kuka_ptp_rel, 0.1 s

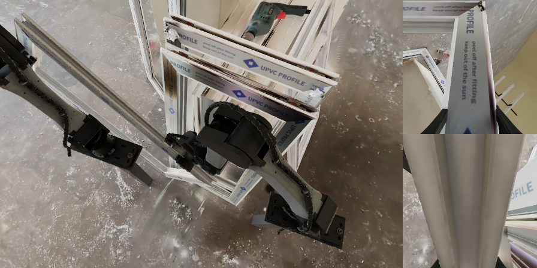R joints 75 147 54 43 -8 -1, 96 124 437, 4 65 -76, 98 -16 -8, 34. L joints 75 102 52 0 32 -92, 196 691 671, 65 39 -65, 17 76 63, 50. Camera -110 -45 1285, 35 13 -93, 34 -94 0

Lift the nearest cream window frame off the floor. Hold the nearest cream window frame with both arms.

R: PTP_REL {A1 0.10, A2 -1.48, A3 0.28, A4 -0.60, A5 0.11, A6 0.10}
R: GRIP(73.7)
L: PTP_REL {A1 -0.03, A2 -1.24, A3 -1.07, A4 0.18, A5 0.12, A6 0.09}
L: GRIP(8.0)
